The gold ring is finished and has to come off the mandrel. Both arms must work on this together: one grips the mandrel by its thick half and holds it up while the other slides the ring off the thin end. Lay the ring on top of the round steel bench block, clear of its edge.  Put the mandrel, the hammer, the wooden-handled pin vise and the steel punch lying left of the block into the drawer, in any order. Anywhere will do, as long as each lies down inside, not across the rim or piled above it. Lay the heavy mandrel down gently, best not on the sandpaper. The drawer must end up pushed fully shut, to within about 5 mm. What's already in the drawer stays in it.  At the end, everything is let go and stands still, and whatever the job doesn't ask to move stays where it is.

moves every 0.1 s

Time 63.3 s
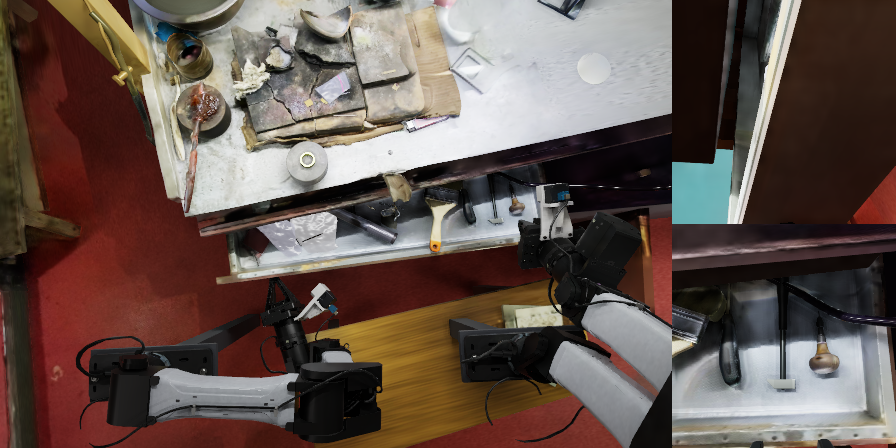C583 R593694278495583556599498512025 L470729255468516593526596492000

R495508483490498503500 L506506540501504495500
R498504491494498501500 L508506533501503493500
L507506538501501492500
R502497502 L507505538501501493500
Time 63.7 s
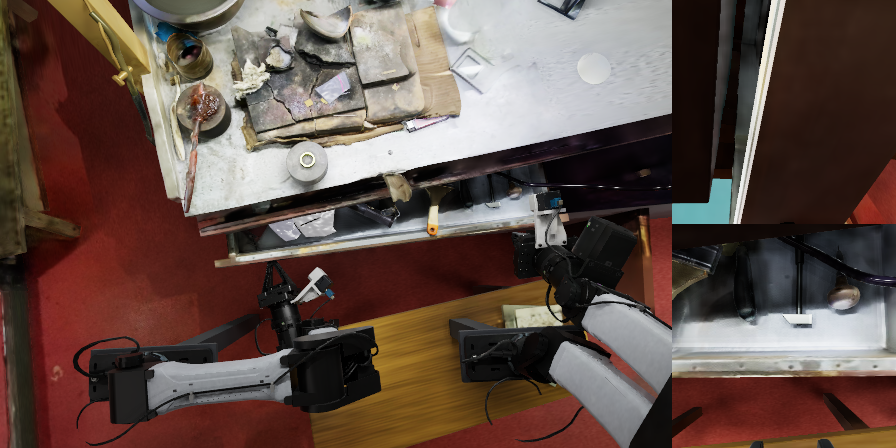C583 R591697273492587549599501513025 L469729264471517594525596490000

R503496505 L508505535501500493500
R503496506 L509505535501499493500
R502496505 L509505533502499493500
R501498503 L512502528502499492500
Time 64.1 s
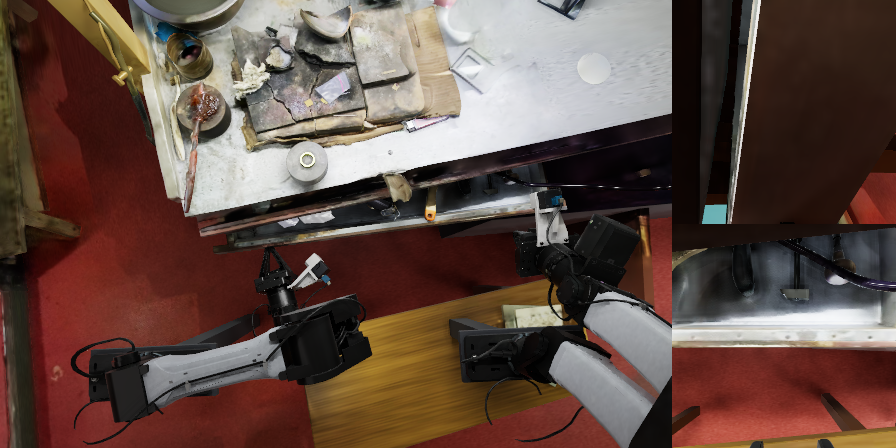C583 R592696274493587549599501514025 L468730271471517594523597489000

R501498502 L513501527502499491500
R501498502 L513501525503499491500
R501499502 L513501523502499490500
L513501519502499489500
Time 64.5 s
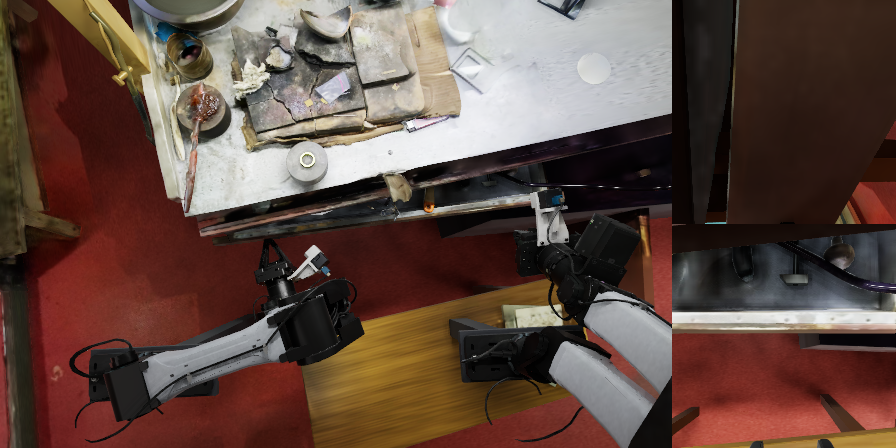C583 R592696274493587549599500514025 L467730275470516594520597490000

L513500518501499489500
L513500519501500488500
L513500520501500488500
L513500521502500487500
